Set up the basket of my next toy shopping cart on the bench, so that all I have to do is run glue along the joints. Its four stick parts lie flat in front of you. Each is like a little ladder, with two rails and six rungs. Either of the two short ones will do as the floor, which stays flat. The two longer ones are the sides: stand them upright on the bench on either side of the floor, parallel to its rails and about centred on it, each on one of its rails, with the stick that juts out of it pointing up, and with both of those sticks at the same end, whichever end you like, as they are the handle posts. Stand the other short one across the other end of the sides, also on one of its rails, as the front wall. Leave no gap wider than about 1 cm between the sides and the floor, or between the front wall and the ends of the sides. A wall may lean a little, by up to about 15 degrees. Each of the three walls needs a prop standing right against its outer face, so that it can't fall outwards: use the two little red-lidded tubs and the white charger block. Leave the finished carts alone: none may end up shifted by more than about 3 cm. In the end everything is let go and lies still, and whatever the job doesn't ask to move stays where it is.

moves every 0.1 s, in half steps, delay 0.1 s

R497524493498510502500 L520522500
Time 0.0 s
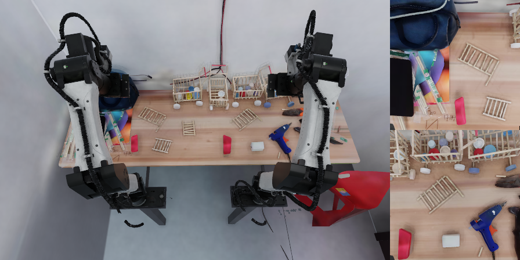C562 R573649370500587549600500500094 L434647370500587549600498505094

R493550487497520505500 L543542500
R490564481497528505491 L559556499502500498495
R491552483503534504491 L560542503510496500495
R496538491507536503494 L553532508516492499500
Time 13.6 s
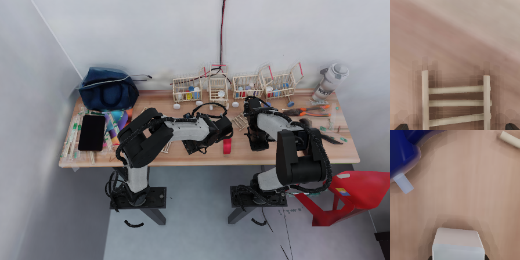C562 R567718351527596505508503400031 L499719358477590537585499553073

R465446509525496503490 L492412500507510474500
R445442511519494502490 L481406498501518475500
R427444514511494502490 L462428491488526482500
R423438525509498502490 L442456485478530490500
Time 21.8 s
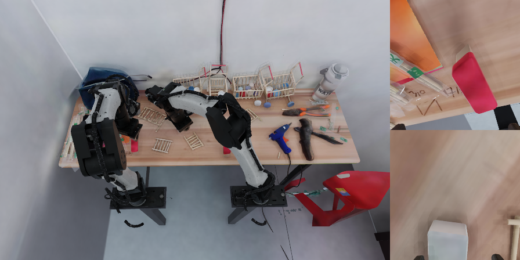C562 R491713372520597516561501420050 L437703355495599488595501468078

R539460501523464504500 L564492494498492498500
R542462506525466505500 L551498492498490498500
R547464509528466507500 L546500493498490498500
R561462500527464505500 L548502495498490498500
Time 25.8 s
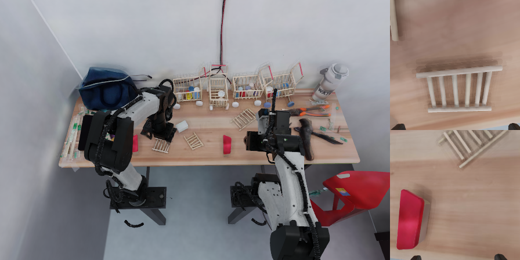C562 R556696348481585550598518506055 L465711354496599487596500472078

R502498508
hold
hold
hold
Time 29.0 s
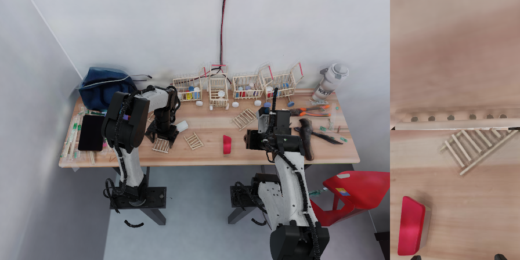C562 R556696350481584552598519506055 L466722354490595469596501472065

L498512498498500500484
L498512498500500500490
L498510498500500500490
L498508498500500500490
L498498498506500499490
L498486498512500498490
L504462501521498494490
L509438504531496492490
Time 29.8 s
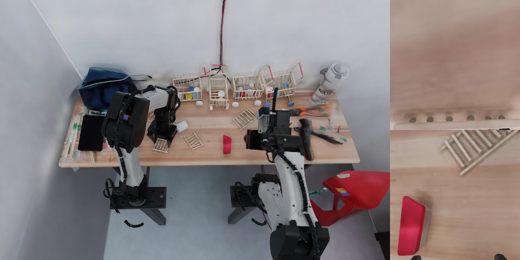C562 R556696350481584552598519506055 L466721355491595471596501472061

L522410510541490490490
L530398508545484489490
L536410505545480491490
L531424504544476494490
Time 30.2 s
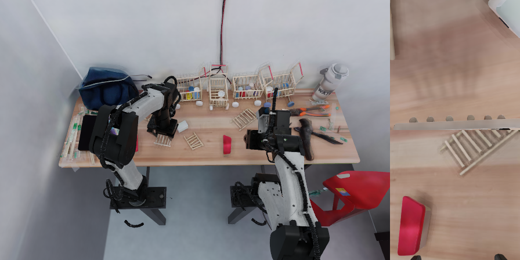C562 R556696350481584552598519506055 L471708358498600493597500478061

L523450506544472496490
L516472509548470497490
L509486513551468500490
L506488521555466502490
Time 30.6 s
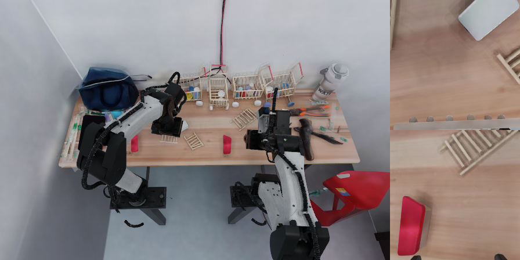C562 R556696350481584552598519506055 L476703356502600510599500488061

L506484533562464502490
L506482540564464504490
L506478542566462504490
L504476542568462505490
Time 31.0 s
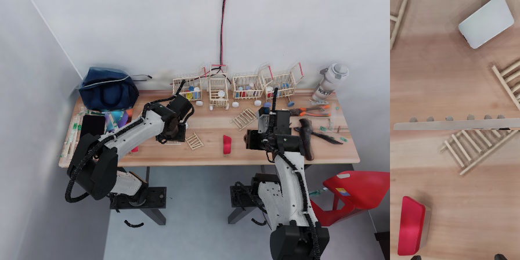C562 R556696350481584552598518506055 L479704357497595530600503500061

L502472542570462505490
L500468543570460505490
L500464543573460506490
L500464543573460506490
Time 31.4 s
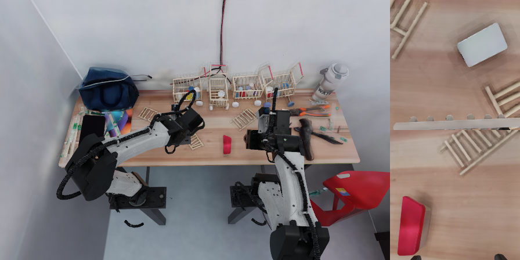C562 R556696350481584552598518506055 L482704359489586549599505512061

L497472539569458511490
L495474536568458513490
L498476533568460513490
L505470536567464511490
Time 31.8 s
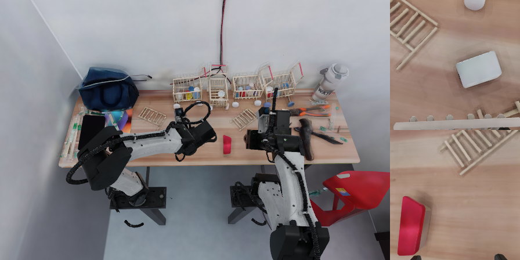C562 R556696350481584552598518506055 L484705361475571565596508527061

L515470538558472505490
L519468537547480501490
L516470531538488499490
L513472524533492500490
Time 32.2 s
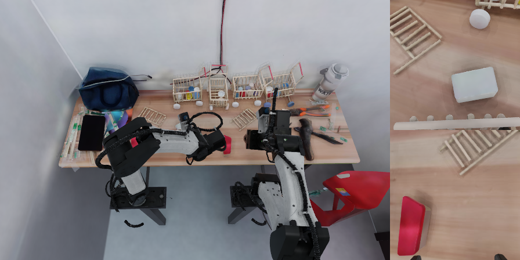C562 R556696350481584552598518506055 L487707364464558573591506541061

L512474520529496503490
L514476520525496503490
L514476520523496504490
L514478520523498504490
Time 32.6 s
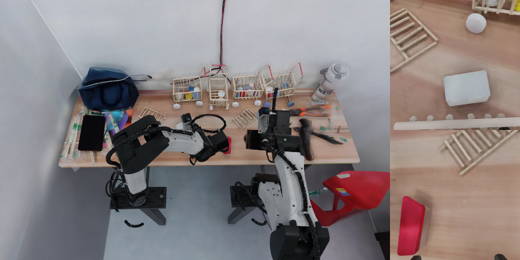C562 R556696349481584551598518506055 L489709366462555575590504543061

L509476517521498504490
L505474513521500504490
L505470513519500504490
L502468512519500504490
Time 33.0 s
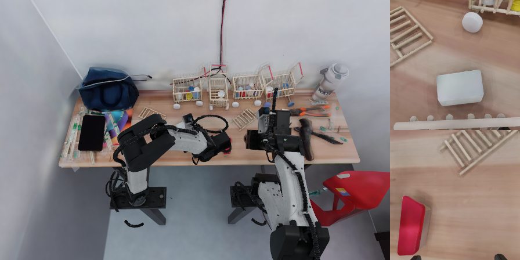C562 R556696349481584551598518506055 L490710366462554575590504544061

L502468512519500504490
L500468512517500505490
L498470513518500507490
L498472511516500507490
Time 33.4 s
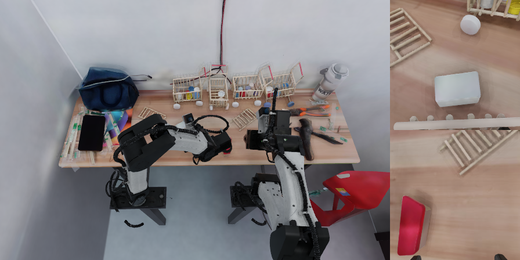C562 R556696349481584551598518506055 L491708367462552576590502544061

L497478507513500506490
L497484505509500504490
L496492503
L496496501
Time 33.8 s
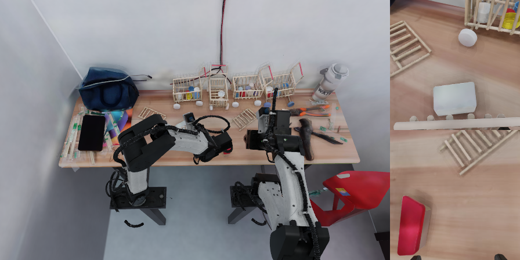C562 R556696349481584551598518506055 L491706368461547579590501544061

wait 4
L493508503496498503490
L487516509496494503490
L487522515495492505490
L487524519495490505490
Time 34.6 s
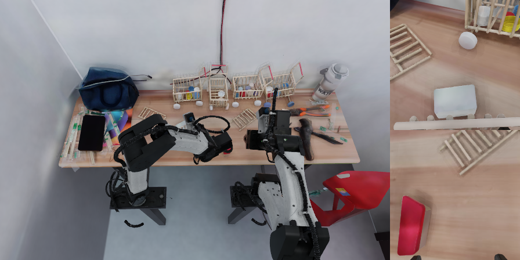C562 R556696349481584551598518506055 L490707368459546579590503544061

L488520523496490503490
L489516518496492503490
L491516516496492503490
L493518516496494503490
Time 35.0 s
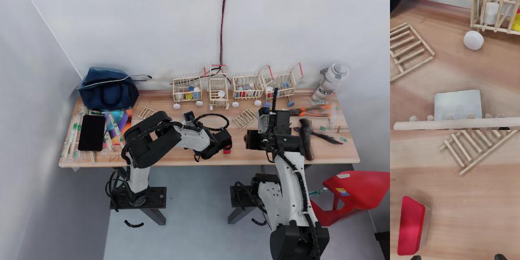C562 R556696349481584551598518506055 L489709371455546577588505548061

L491520516496494503490
L490518512496494503490
L494514511
L498508509
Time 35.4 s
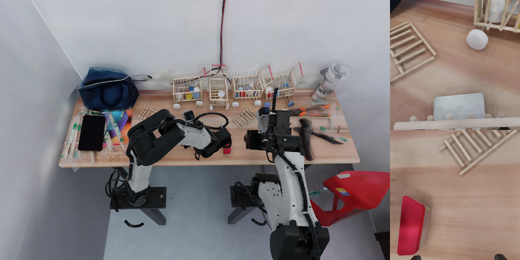C562 R556696349481584551598518506055 L488710372453546575587507550061

L497506507
L497506507
L497506507
L497506505
L500506502
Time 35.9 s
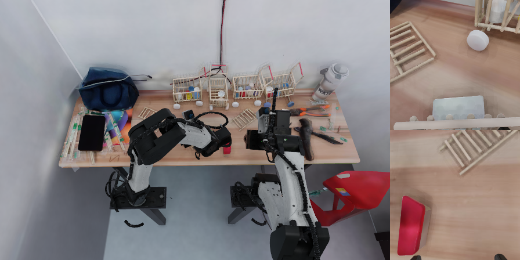C562 R556696349481584551598518506055 L488711373452546575586507551061

L502504502
L502504502
hold
hold
